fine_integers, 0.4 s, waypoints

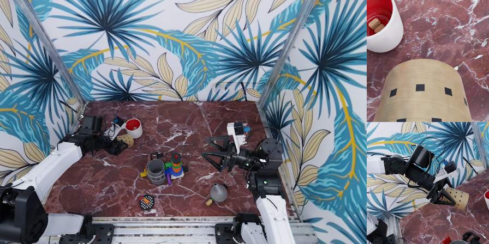R 203 -153 353, 32 95 0, 86 -29 -41, 84. L 342 208 157, 49 -35 -80, -56 -83 3, 65. Camera -109 -65 883, 62 -1 -78, 0 -100 1
20340,-15277,35322,-15482,-6731,-11421,8415,34186,20827,15703,26792,-8026,8835,6519

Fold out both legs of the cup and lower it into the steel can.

18498,-15154,36948,-13945,-5808,-10538,8516,33553,8317,26322,21532,-9654,11912,5126
